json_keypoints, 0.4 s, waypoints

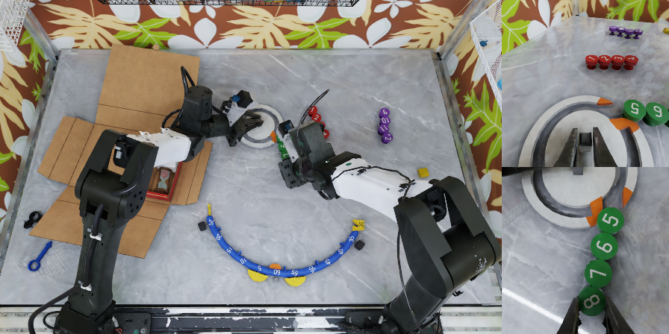R 372 -107 27, 45 24 -86, 45 -90 -2, 24. L 498 -25 37, 33 -88 -34, -94 -35 0, 11. Camera -4 -2 854, 41 -1 -91, -1 -100 0
{"right": {"points": [318.5, -135.2, 129.8, 362.4, -86.6, 26.9, 382.2, -126.4, 26.1]}, "left": {"points": [457.9, 80.3, 78.2, 483.4, -30.7, 37.4, 512.2, -19.9, 37.5]}}

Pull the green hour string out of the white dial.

{"right": {"points": [303.9, -138.1, 129.0, 352.3, -102.5, 24.7, 361.1, -120.4, 24.6]}, "left": {"points": [457.7, 80.2, 78.3, 488.4, -28.8, 37.5, 507.1, -21.8, 37.6]}}
